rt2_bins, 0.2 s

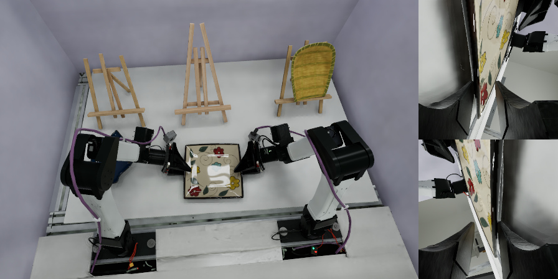R 224 -99 25, 2 94 -35, -6 -35 -94, 29. L 239 90 21, -7 -93 -36, 2 -36 93, 28. Camera -95 26 884, 47 -3 -88, -8 -100 -1

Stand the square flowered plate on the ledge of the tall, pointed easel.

0 128 127 127 127 128 127 255 128 128 127 129 128 128 255
